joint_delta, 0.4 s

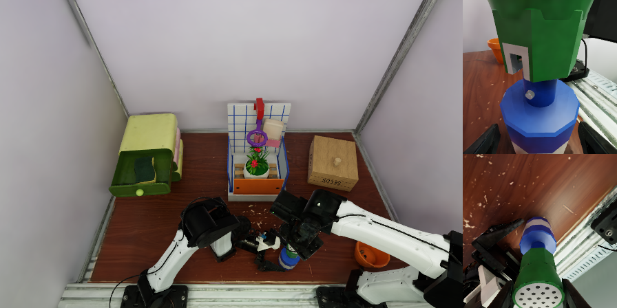R joints 56 77 66 -76 1 109, 119 -126 154, -1 0 -100, -79 -61 0, 46. L joints -55 133 39 83 53 9, 124 -110 38, -32 -94 -12, -95 33 0, 81. Camera -117 54 883, 63 2 -78, 1 -100 -1

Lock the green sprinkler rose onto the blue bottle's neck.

R502501484514501487488 L500500500500500500501
